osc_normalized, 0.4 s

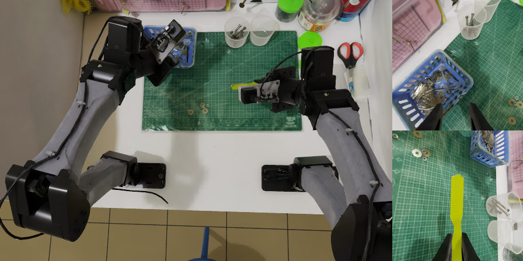R 237 -115 86, 38 57 -73, 86 6 50, 13. L 295 109 126, 47 -45 -76, -76 -65 -8, 35. Camera -13 -8 844, 16 7 -98, 2 -100 -6

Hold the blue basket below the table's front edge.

[-0.063, -0.123, -0.080, -0.210, 0.232, -0.101, 1.00, -0.005, 0.055, -0.043, 0.359, -0.005, -0.274, 0.22]
